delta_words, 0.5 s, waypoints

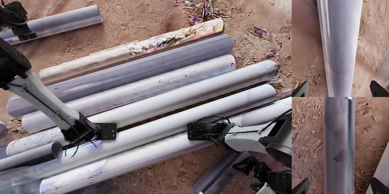R 362 568 -204, -34 92 -19, -66 -9 75, 94. L -544 582 442, -13 88 46, -24 -48 84, 94. Camera 707, -1 99 17, 100 1 0

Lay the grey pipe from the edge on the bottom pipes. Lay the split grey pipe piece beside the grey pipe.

R left 19 down 70 near 10 tipnear 1 tipright 1 open 1 L left 12 down 62 away 35 tipaway 1 open 1
